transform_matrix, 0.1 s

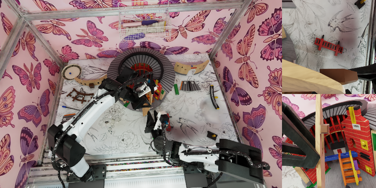R 249 -54 186, 99 14 -9, 11 -94 -32, 30. L 290 -36 219, -9 -69 -72, -91 -23 34, 24. Camera 25 7 869, 44 -2 -90, -6 -100 -1
right matrix: 0.129 0.107 0.986 0.249 -0.305 -0.942 0.142 -0.054 0.944 -0.319 -0.089 0.186; gripper: 0.030
left matrix: 0.399 -0.912 -0.095 0.290 -0.690 -0.230 -0.687 -0.036 0.605 0.339 -0.721 0.219; gripper: 0.024

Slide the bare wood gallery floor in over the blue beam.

right matrix: 0.134 0.142 0.981 0.260 -0.310 -0.934 0.178 -0.043 0.941 -0.328 -0.081 0.189
left gripper: 0.000
